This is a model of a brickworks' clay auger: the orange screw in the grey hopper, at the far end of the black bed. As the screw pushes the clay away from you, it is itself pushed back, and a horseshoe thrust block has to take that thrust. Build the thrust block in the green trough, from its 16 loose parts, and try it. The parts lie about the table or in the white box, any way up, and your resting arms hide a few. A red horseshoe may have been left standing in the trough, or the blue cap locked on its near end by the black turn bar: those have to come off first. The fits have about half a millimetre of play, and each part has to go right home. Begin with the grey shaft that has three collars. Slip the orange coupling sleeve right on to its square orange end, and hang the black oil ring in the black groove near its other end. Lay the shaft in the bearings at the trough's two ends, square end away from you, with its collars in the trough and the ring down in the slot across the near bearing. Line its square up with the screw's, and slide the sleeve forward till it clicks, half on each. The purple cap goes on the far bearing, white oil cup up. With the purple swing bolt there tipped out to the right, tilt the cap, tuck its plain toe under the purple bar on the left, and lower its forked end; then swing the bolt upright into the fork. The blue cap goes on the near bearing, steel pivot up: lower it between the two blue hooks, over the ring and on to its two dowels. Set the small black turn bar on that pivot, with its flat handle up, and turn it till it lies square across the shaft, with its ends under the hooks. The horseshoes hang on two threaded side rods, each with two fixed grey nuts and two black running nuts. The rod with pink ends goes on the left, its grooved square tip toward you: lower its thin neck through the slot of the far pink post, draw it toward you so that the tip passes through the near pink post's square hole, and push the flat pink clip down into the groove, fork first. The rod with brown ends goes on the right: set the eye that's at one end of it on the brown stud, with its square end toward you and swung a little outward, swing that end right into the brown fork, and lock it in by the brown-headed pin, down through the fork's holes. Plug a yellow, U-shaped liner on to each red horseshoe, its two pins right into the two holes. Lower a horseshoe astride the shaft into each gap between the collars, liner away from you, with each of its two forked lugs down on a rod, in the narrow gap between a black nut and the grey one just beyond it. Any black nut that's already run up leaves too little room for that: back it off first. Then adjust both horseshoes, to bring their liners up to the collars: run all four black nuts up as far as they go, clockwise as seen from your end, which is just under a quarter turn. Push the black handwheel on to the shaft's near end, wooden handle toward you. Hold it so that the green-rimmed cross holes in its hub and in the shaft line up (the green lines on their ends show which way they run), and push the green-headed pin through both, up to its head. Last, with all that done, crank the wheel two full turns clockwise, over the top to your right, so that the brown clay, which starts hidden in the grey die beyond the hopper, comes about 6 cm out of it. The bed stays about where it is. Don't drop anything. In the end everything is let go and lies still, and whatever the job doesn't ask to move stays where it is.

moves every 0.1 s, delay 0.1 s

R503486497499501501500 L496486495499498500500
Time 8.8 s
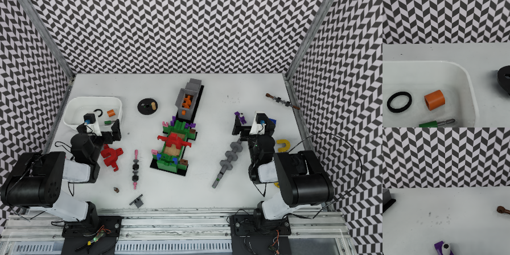C559 R559685378500506600600499500105 L411692378504517598600498496105

R505471493498502501500 L492473490497496500500
R506460489496502501500 L491462485496495500500
R506461489494502501500 L490463484493495500500
R508477488487502501500 L490475483487495500500
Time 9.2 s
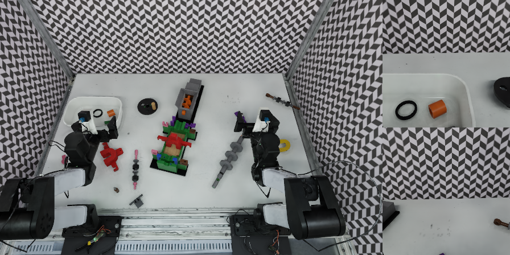C559 R559668375500499600600500500105 L410678374502512599600498498105

R508489486481503501500 L490484480483495500500
R509487482479503502500 L490483476481495499500
R509481480480503502500 L490479473481495499500
R510476476479503502500 L489472470481494499500
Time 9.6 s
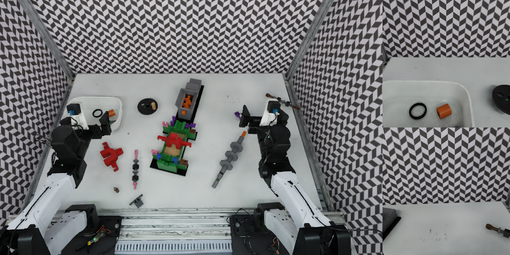C559 R561656371503508600600500497105 L407665369499521598600498502105

R509476473478502503500 L489469467480494499500
R509478472475503503500 L488470466477493499500
R510480471473503503500 L487471465475493498500
R510478467472503503500 L487469462475493498500
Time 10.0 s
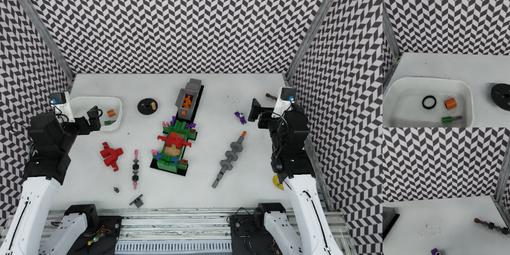C559 R565640364507522597600501493105 L405648361494533594600498507105

R511477463472503504500 L487467459475493498500
R511477458472503504500 L489465457476493499500
R510478454472503503500 L490464456477493499500
R510482451472503503500 L492467456479494499500
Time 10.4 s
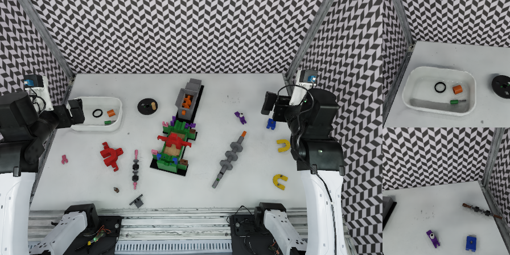C559 R570624356512540591599501487105 L401628352489547587599499513105

R510486448472503503500 L493470457480495498500
R505501459478501503500 L496488466484496498500
R498514471483499503500 L499504475487498498500
R493523482487497503500 L501517483489499498500
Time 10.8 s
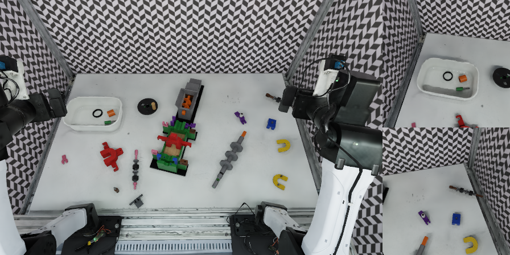C559 R574617345515556581598499482105 L400619344486558580599500517105

R494516489491498502500 L500512489493499499500
R495508493495498502500 L500505493497499499500
R497505495497498501500 L499502495
R498502497 L499500496
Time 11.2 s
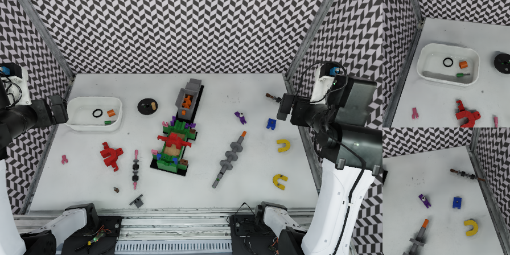C559 R573621343513561578599500484105 L400621342486562577598500517105

R498499499 L499499497
R499498499 L500498498
R500498499 L500497499
R500497500 L500497499
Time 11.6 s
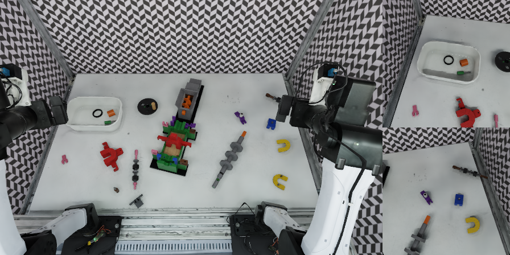C559 R573621343512562578599500485105 L399621341486562577598500518105

R500497500 L500498500
R500497500 L500498500
R500498500
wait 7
R489497492502494500500 L513498494501507500500
R476495483503487500500 L527496487502514500500
R474495482503486500500 L528496485502515500500
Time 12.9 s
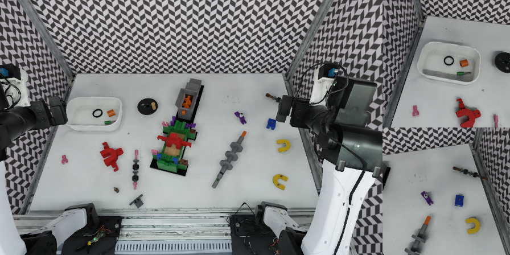C559 R572619341511559580599500487105 L401620341488561578599500515105

R467499481501482500500 L535498480501520500500
R465505484498479500500 L537501479500522500500
R472508490496483500500 L530504485498519500500
R471509488496482500500 L531506484497519500500
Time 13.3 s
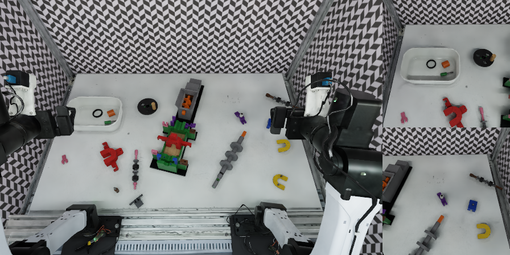C559 R561617335495556583600499506105 L412617334505557582600499494105

R468508485496480500500 L532507483497520501500
R464507481497479500500 L537507481497522501500
R465507480497479500500 L534507480497520502500
R466506481497480500500 L531507481497519502500
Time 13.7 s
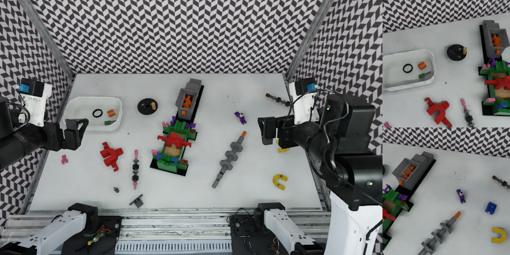C559 R551617330477556580596499528105 L423617329524556579596499472105

R468507482496481499500 L529507481497518502500
R469507483496482499500 L527506483498517502500
R474506485497485499500 L525505484498515502500
R483505490498491499500 L519505488498511502500
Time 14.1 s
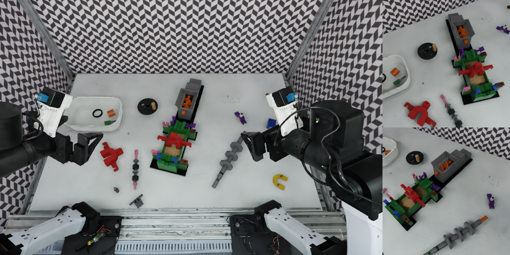C559 R538618323456557570584499554105 L435618322544557570585499448105

R487505495497494499500 L514506493498507502500
R489506498497496499500 L511507498498505503500
R489507500497496498500 L510507500497504503500
R488507500497496498500 L511508501497504504500
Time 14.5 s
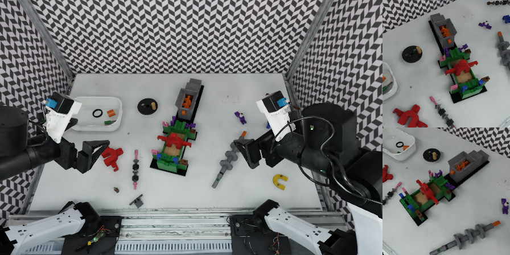C559 R534618320451557566580500560105 L439618320548557567582499442105

R489507502497497498500 L511508501497504504500
R490507502497497498500 L511507500498505503500
R491506503497497498500 L509506500498504503500
R490506502497496498500 L509506499498505503500
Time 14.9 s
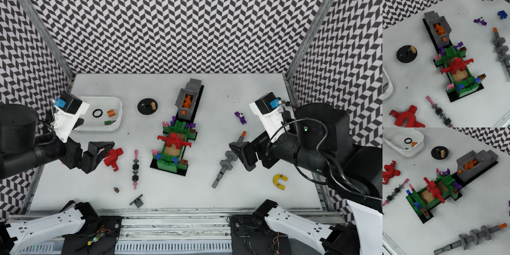C559 R531619320449559563578500563105 L441619320549559564580499440105

R491505501498497498500 L509506499498505503500
R493504501498497499500 L507505500498504503500
R495503501 L506504499499503502500
R497503502 L505504499499503502500
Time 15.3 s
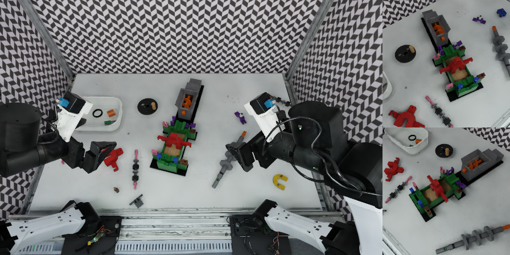C559 R530619320448559561576500565105 L442619321549560563579499439105

R497503501 L504504498499503502500
R497503501 L503504499
R497503502 L503504500
R498503502 L503504500
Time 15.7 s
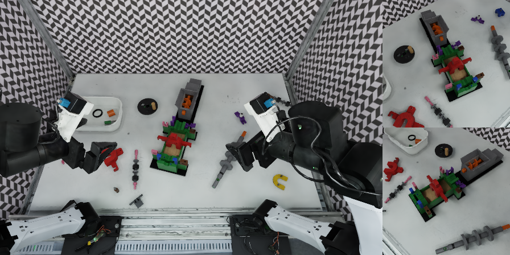C559 R530619320448560561576500565105 L443619320550560563578500438105

R498502501 L502504499
L501503499
L500503499
L500502499
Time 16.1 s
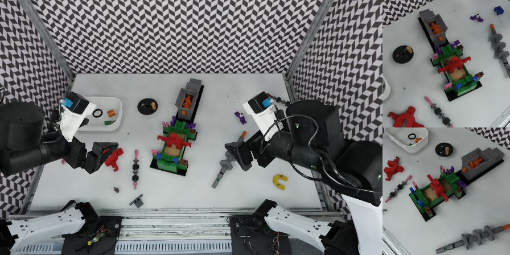C559 R529620321448560560576500565105 L443619320550560562578500437105

L500502499
L499502500
hold
hold
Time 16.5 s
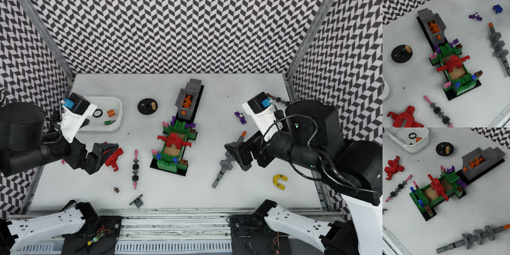C559 R529620320448561560575500566105 L443620320550561561577500436105

hold
hold
hold
hold
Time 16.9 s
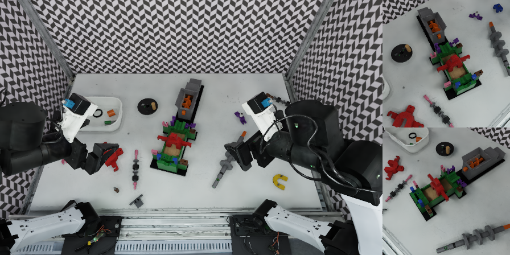C559 R529620320448561560575500566105 L443620320550561561577500436105

hold
R504514496498500498500 L497514495498500502500
R507529492495500495500 L493528491495500504500
R510540488492500493500 L491539489492499506500
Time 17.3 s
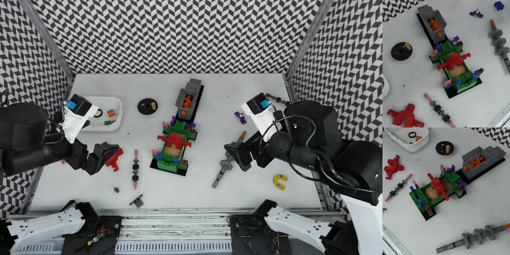C559 R529624320449563558575500566105 L443625320548565559577501436105

R509527491495500495500 L493525492495499504500
R509528491494501495500 L493526492495499503500
R509531489493500494500 L493528492494499504500
R510536488492500493500 L494534492492499505500
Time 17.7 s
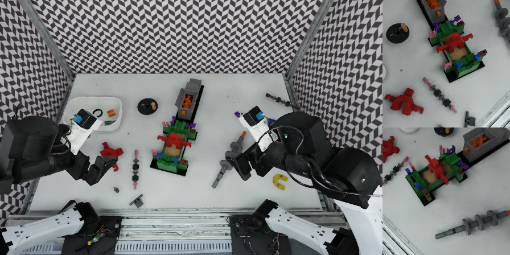C559 R532636317453570554575500566105 L439637316544572554577501436105

R509527490494500494500 L496524494494499503500
R509523491495501495500 L496520494495499502500
R508520492495501495500 L496517494496498502500
R508520492495501495500 L496516495496498502500
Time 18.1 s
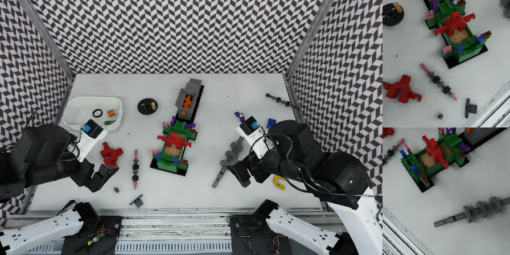C559 R533643316456574551576500566105 L438643314541576550577501436105

R507517493495501496500 L497514496496498502500
R507515493496501496500 L497512497497498501500
R507513493496501497500 L497510497497498501500
R508512494497501497500 L497509497498499501500
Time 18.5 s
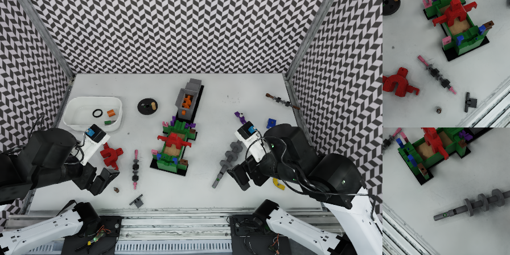C559 R534647315458577548576500566105 L438648313539579548577501436105

R507512494497501497500 L497508498498499501500
R507512493497500496500 L497509497498499501500
R506509494497500497500 L498506498
R506506496498501497500 L499503499
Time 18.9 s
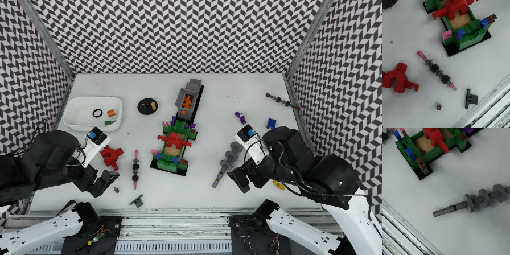C559 R534650314459578547576500566105 L437651312538580547577501436105

R505504496498501498500
R505504495
R505504496
R505504496
R505503496
R504503497
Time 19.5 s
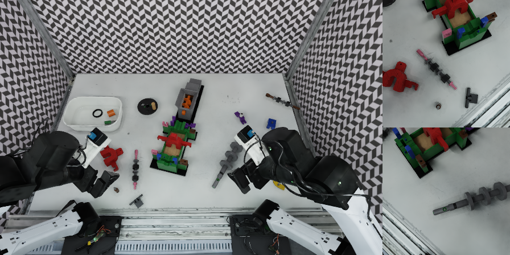C559 R535650313460579546576500565105 L437651312538580546577500436105

R503502498
hold
hold
hold
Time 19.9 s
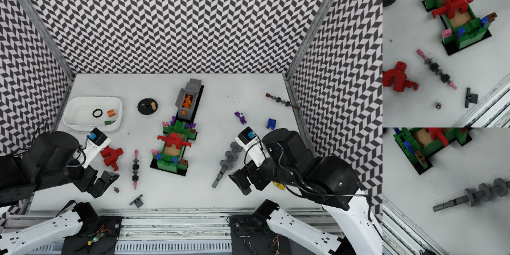C559 R536651313461580545576500565105 L437651312538580546577500436105

hold
R511499501501508500500 L488500500500491500500
R523498502501516501500 L476499501500483500500
R532498503501523501500 L467499502500477500500
R536500504500526500500 L462500503500474501500
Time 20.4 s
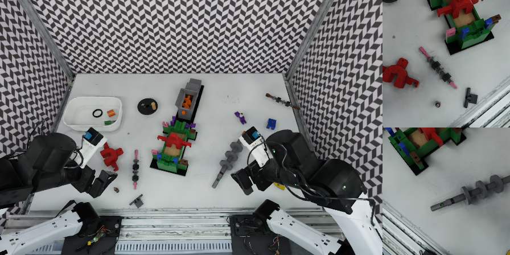C559 R541650313465579551583501555105 L433651312534580550584498446105

R533500503500524499500 L464500503500474502500
R531500502500523499500 L466500502500476502500
R530499501500522500500 L466499502500476501500
R530499502500522500500 L464498502501475501500
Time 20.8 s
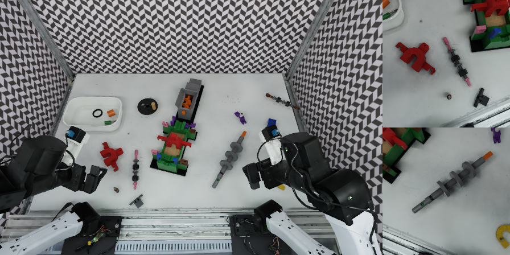C559 R552651314481579558596501529105 L422651313519580556596498471105

R529498502500521500500 L466497501501476501500
R524498501500517500500 L470498500500480501500
R524497506501515500500 L470498505500481501500
R524496511501514500500 L470497509500482501500
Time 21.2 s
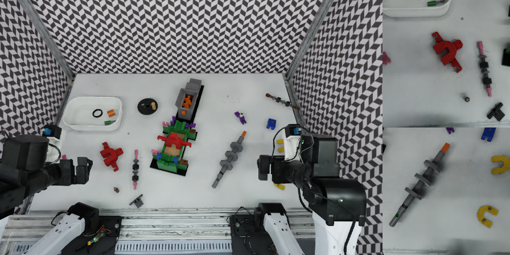C559 R564651315501580560600501497105 L409652314498581559600498507105

R525496512501514500500 L474496511501486501500
R524496512501513500500 L477496512501489501500
R516495511502508500500 L486497511501496501500
R517494509503509499500 L487497509501495502500
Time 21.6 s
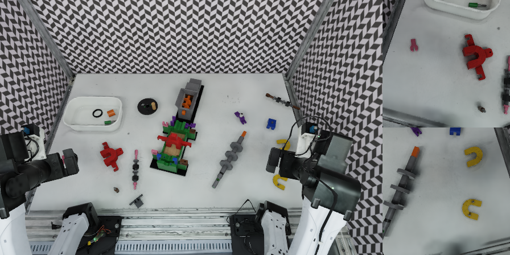C559 R573652316514582556597501475105 L399651315484581556595498531105

R517494509503509499500 L487497508501495502500
R520494508503511499500 L484497506501491502500
R517495508503509499500 L484498506500491501500
R515495507503508499500 L486498505500492501500
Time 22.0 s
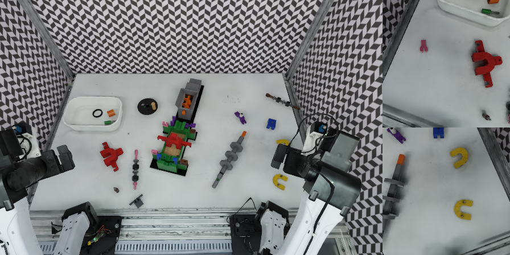C559 R577652317520581555594501465105 L396651316479581555593498538105

R513495505502508498500 L486499503500492501500
R514496504502508498500 L487498502500492502500
R514497503501509498500 L488498501500492502500
R515497503501509498500 L488499501500492502500
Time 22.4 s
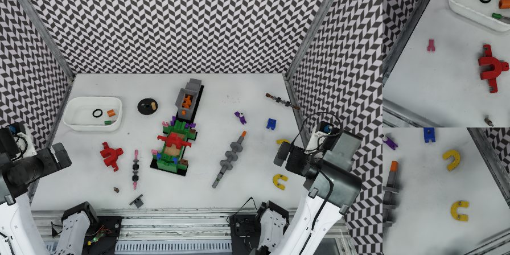C559 R579651317523581554591501459105 L393651315475581554590498544105

R515498503501510499500 L486499501499491502500
R513498503501508499500 L488499501499493502500
R511498504501505499500 L491499502499496502500
R508498504501503498500 L494499502
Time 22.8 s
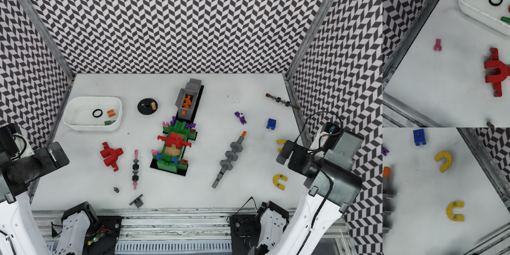C559 R581651316527581552588501453105 L391651315472581551587499550105

R507498505 L495498502
R506498505 L495498503
R505497505 L495498503
R504498504 L496499502
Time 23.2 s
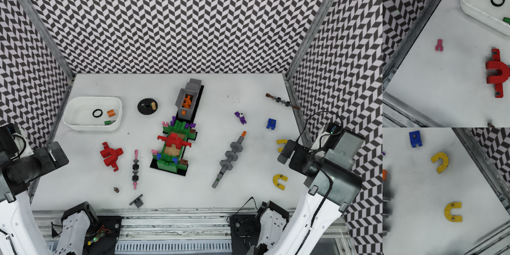C559 R583651317529580552587501451105 L390651315471581551586499551105

R503498503 L497499502
R501499502 L498499501
hold
hold
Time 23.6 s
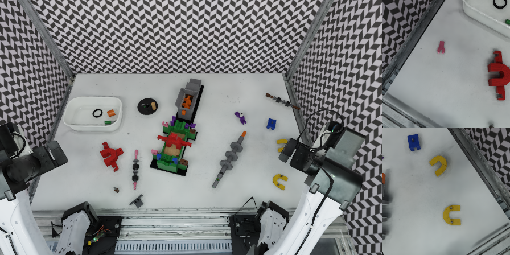C559 R584651317530580552587500451105 L390651316470581551586500551105

hold
hold
L512504502498503499460
L522508504496506498460
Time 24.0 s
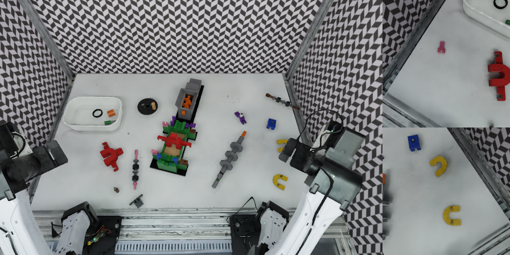C559 R584651318530580553587500451105 L390651316469580551586500551086

L531511507494507498460
L528514505493502498478
L527516506493499499488
L526516506493497500500
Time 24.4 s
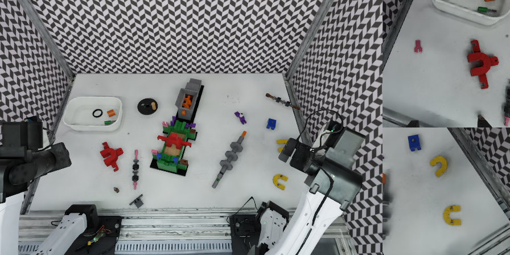C559 R583651318530580553587500451105 L405654322482584552595500532044

L517513503494495501500
L519509506496496501500
L521506508498497500500
L530504512498502499500
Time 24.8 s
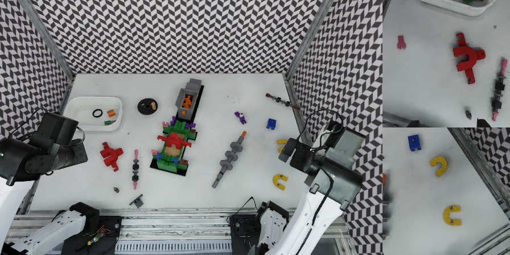C559 R583651318530580553587500451105 L414657326485586548596502528044

L520502509
L523501510499501498500
L529502510498504498500
L536502510497507497500
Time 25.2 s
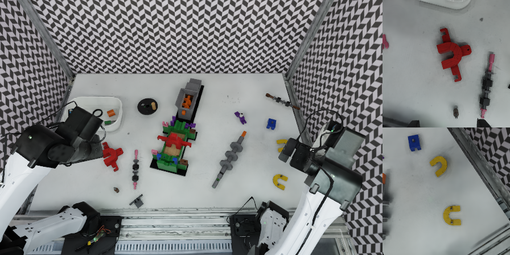C559 R583651318530580553587500451105 L424660330487589544597503522044

L528502508498505497500
L529503508497506497500
L533502508496507497500
L540503510495510498500
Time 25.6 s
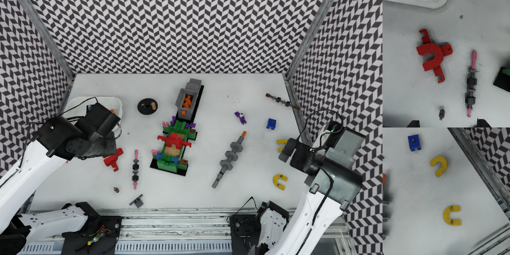C559 R583651318530580553587500451105 L434662335491590542599503515044

L543505512495510498500
L542505511495511498500
L541504511495511497500
L542504511494512497500
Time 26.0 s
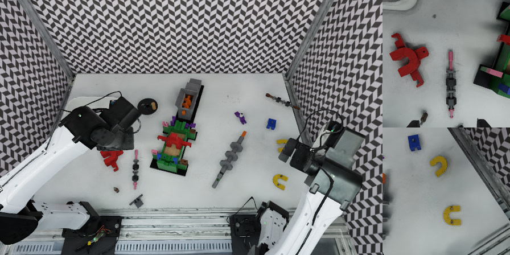C559 R583651318530580553587500451105 L445664339495592539600502506044

L543506511494512498500
L543507510494512498500
L543509509494513499500
L542509509494513499500
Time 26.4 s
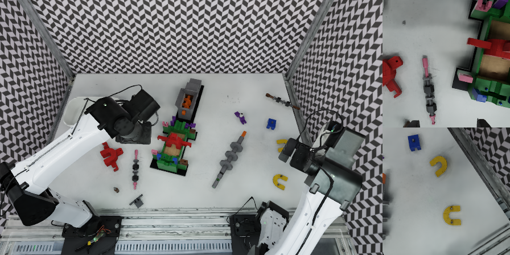C559 R583651318530580553587500451105 L458667345501594534600501495044

L541510509494512499500
L541512509494512499500
L538514508494512499500
L534513506494511499500
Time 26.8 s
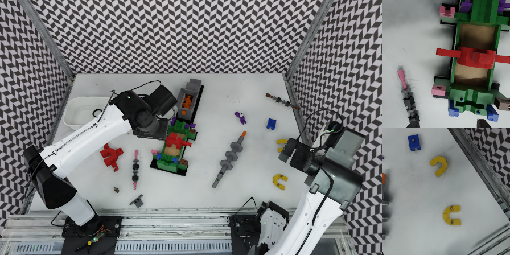C559 R583651318530580553587500451105 L472672351505595529599500483044

L527510503495509499500
L520510502496507499500
L514510501497505500500
L511511500497504501500
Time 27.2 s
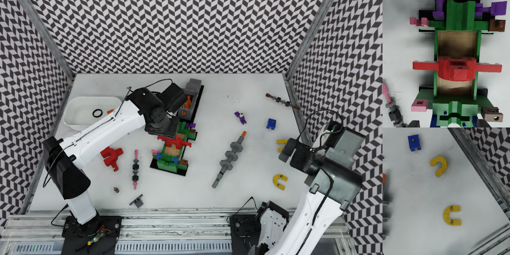C559 R583651318530580553587500451105 L478676354507596527598499478044

L509510500497503501500
L508508500497502501500
L507507500497502501500
L506507500497502501500
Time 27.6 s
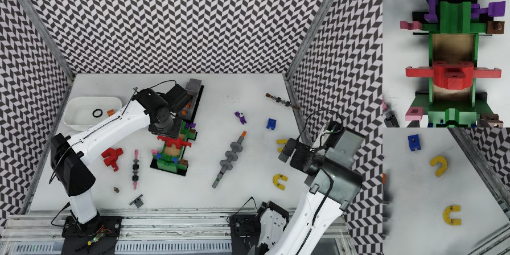C559 R583651317529580553587500451105 L480679355507596526597499477044

L506507500497502501500
L505506498497502501500
L504504497
L502502496
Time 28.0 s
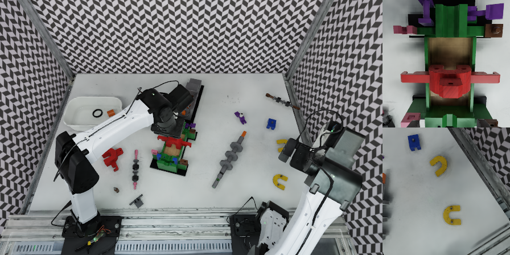C559 R583651317529580552587500451105 L481681356507597525597500476044

L502501496
L502501495
L502501495
L501501495
L500502495
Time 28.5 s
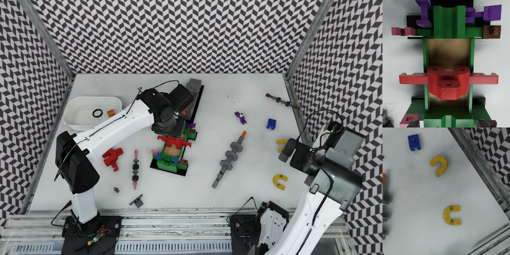C559 R583651317529580552587500451105 L481680356507596525597499476044

L499502496
L498501497
L499500498
hold
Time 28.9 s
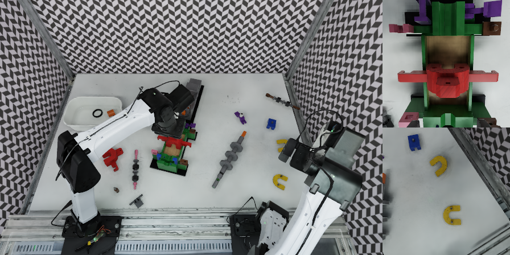C559 R583651317529580552587500451105 L481681356507597524597499475044

hold
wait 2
L498514503500499501500
L497524505
L495532506498499502500
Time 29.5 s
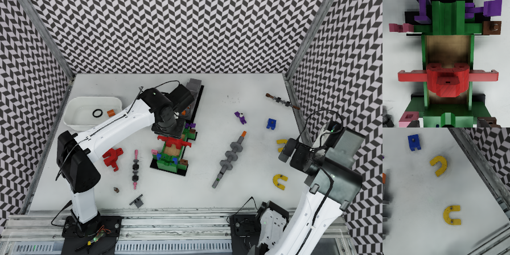C559 R583651317529580552587500451105 L481684355505597522597500475044

L497525506
L500520509
L500518508
L500520506
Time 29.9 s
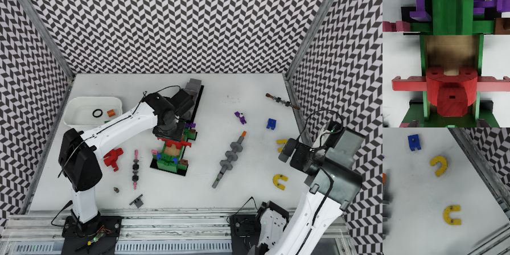C559 R583651317529580552587500451105 L481690357505597522597501475044

L499520505
L499518505
L499514504
L501512504
